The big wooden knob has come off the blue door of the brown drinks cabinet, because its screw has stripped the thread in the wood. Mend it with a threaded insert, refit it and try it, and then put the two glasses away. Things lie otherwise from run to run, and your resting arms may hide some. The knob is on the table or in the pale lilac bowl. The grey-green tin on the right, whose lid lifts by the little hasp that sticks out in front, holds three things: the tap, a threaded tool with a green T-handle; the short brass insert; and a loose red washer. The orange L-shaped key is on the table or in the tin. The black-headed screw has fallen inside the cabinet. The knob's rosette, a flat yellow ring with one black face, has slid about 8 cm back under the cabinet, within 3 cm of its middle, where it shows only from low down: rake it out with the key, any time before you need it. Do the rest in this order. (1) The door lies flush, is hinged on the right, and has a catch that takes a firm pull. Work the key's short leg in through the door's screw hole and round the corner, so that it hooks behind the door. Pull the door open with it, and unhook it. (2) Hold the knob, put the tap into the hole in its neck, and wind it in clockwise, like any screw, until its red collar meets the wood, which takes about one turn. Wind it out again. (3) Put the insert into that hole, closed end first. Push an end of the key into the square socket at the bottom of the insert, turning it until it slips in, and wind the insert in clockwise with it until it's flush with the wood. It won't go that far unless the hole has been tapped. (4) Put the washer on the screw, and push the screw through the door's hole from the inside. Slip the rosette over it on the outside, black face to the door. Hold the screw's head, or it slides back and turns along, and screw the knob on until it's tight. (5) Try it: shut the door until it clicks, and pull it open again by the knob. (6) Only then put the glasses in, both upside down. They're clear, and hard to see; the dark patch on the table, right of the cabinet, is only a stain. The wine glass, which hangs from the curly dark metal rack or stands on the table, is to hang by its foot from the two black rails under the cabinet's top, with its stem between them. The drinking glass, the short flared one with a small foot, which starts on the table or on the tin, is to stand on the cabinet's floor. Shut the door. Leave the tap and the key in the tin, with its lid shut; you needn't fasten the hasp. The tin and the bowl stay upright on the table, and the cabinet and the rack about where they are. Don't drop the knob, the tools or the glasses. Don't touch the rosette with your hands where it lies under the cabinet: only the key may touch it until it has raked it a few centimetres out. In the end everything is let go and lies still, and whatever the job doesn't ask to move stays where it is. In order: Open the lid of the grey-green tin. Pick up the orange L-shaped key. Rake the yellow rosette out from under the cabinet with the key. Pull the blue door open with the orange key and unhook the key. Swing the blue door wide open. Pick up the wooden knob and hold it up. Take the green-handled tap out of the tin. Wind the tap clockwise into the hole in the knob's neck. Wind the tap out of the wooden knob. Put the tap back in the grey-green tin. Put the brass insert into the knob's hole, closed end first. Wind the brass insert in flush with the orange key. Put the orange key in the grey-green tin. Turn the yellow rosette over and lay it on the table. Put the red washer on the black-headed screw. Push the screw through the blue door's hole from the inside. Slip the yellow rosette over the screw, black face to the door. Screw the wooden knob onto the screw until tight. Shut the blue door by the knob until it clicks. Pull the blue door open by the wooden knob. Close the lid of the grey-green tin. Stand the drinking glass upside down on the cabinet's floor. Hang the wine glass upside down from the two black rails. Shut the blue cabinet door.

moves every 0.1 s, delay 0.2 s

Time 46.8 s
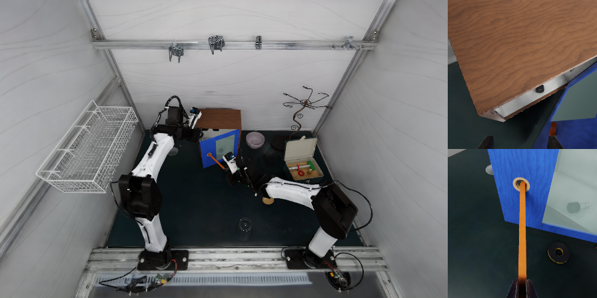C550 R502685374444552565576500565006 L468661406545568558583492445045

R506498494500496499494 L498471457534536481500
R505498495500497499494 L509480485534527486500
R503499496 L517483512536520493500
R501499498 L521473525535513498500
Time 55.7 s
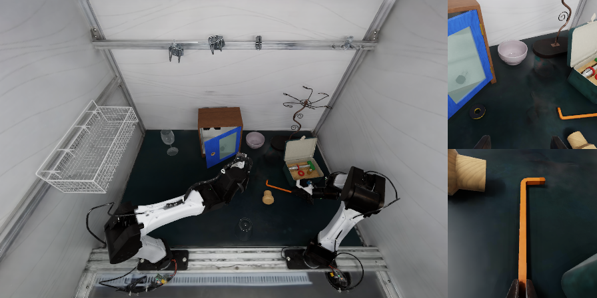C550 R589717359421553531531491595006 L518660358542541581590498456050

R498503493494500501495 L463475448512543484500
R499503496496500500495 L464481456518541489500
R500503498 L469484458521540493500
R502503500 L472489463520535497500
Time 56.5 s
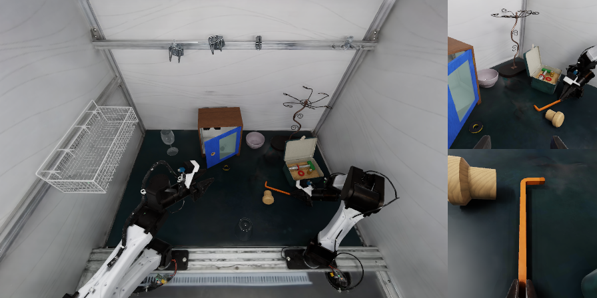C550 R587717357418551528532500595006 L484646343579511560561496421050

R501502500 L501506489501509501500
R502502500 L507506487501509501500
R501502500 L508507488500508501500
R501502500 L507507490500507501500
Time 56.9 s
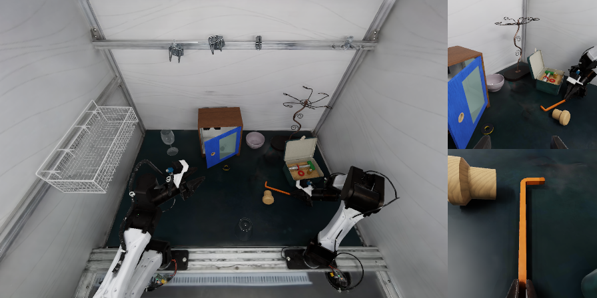C550 R587717357418551528532500595006 L478644343580508559559500420050

R501502500 L506507491500506501500
R501502500 L504506493500504501500
R501502500 L503505495
R501502500 L502502497
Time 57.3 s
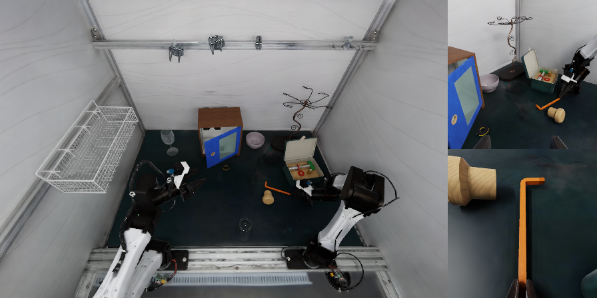C550 R587717357418551528532500595006 L480645341583508556556500417050

R501502500 L501502498
R501502500
R501502500
R501502500
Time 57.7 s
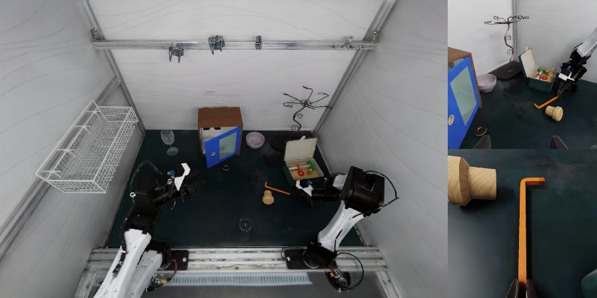C550 R587717357418551528532500595006 L480646340583508554555501416050

R501502500
R501502500
R501502500
R501502500501500499523 L498508513502501502500
R501501500501500499523 L496517526504503503500
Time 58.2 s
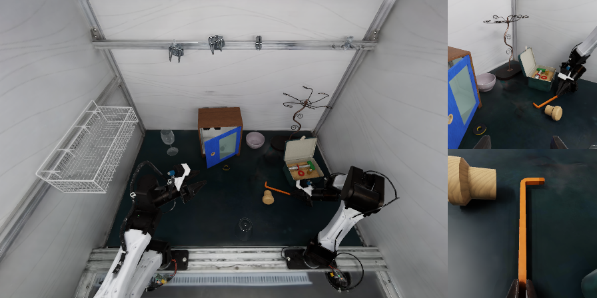C550 R587717357418551528532500595006 L480646340584509554554501416050

R501495502501499499517 L488531544503502507500
R502489502502499498500 L479538556502500509500
R502475497498499498500 L473542558501499512500
R502461493494499500500 L471542558500499513500
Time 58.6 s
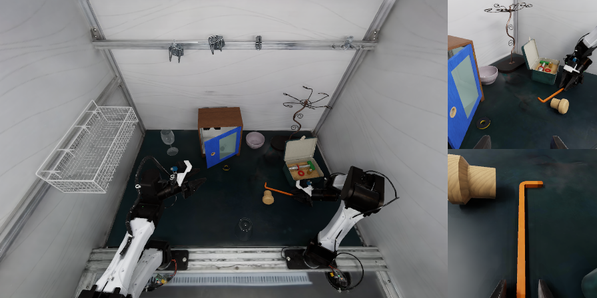C550 R587717356419551528532500595027 L478655349583515553554499416050

R502450489483503497500 L471538560501499514500
R501442486474507497500 L472537562500499515500
R492443482461516490533 L482540564500499514500
R484447477450524485533 L490542567500499514500
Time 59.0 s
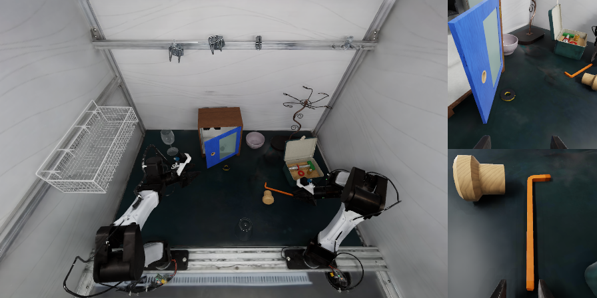C550 R590713354423560519531510595027 L469675369579531553557497418050

R471456478446530480517 L507536553499500509500
R468463482447536476500 L522528541499501505500
R466468489454542472500 L523512523502501502500
R465468494461545468500 L515501515503500501500
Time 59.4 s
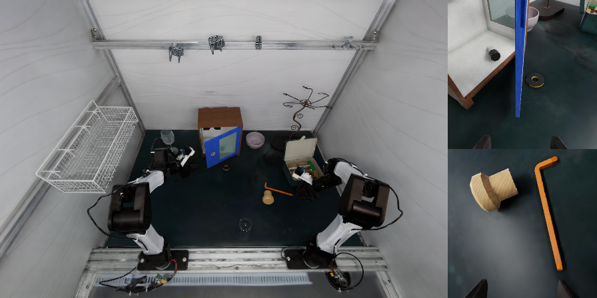C550 R586702349440580498550540577059 L468690386575543550556498417050

R462468503472549465500 L503494512504498500500
R459469510480551463500 L499494511503498500500
R455483515490553465500 L498495510
R452497519496553467500 L498495509
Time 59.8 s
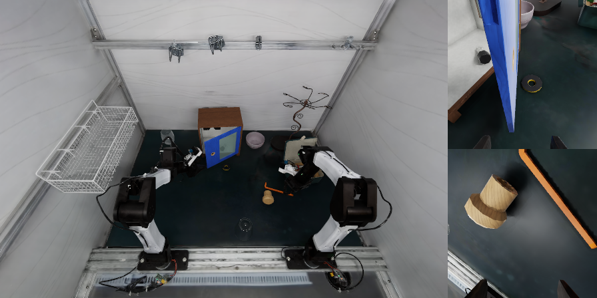C550 R575696349471594481585535539059 L474693388576544548554500416050

R457513515501543478500 L498495509
R462521515506533488500 L498495509
R478516508506522497500 L498496509
R488509504504515501500 L498499506
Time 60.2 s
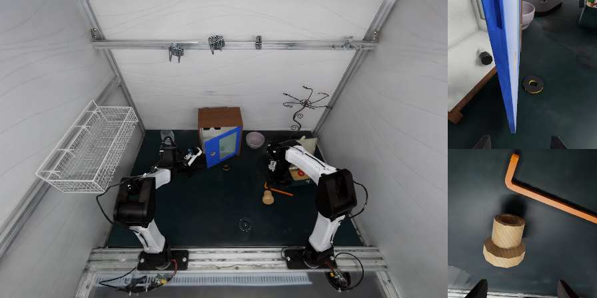C550 R561698353499598481600501502059 L474692389576544549554500416050

R491500502503509504500 L499501503
R490496502503505506500 L499502501
R489494502502503507500
R489493501502502507500
